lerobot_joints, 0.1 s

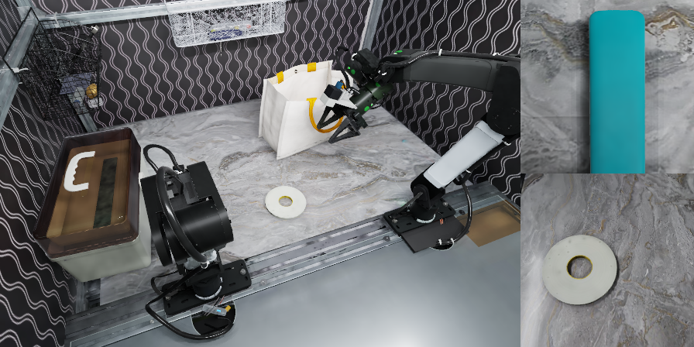R joints 19 76 62 -54 -46 -62, 224 -101 197, 0 76 -65, 100 0 -1, 66. L joints 10 65 5 17 6 7, 258 308 14, 72 -4 -69, -6 -100 -1, 52. Camera -315 287 688, 66 -24 -72, -34 -94 0
{"right_j1.pos": 19.2, "right_j2.pos": 76.2, "right_j3.pos": 61.6, "right_j4.pos": -54.1, "right_j5.pos": -46.2, "right_j6.pos": -62.0, "right_grip.pos": 70, "left_j1.pos": 10.2, "left_j2.pos": 65.4, "left_j3.pos": 4.8, "left_j4.pos": 17.1, "left_j5.pos": 6.1, "left_j6.pos": 6.6, "left_grip.pos": 55}

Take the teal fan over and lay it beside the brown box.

{"right_j1.pos": 19.2, "right_j2.pos": 76.2, "right_j3.pos": 61.6, "right_j4.pos": -54.1, "right_j5.pos": -46.2, "right_j6.pos": -62.0, "right_grip.pos": 70, "left_j1.pos": 10.0, "left_j2.pos": 53.1, "left_j3.pos": 13.7, "left_j4.pos": -14.1, "left_j5.pos": 5.7, "left_j6.pos": 7.1, "left_grip.pos": 56}
